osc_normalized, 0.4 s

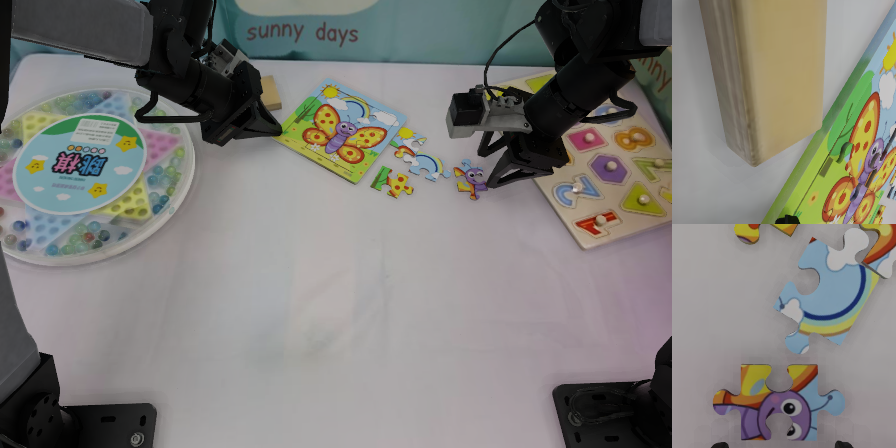R 318 -197 31, 1 37 -93, 100 0 1, 50. L 403 96 17, 14 -66 -73, 14 -72 68, 0. Camera -61 44 533, 50 -5 -86, -5 -100 3

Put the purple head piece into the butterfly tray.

[0.001, 0.001, -0.033, -0.001, -0.005, 0.001, -0.10, 0.000, 0.000, 0.000, 0.000, 0.000, 0.000, 1.00]
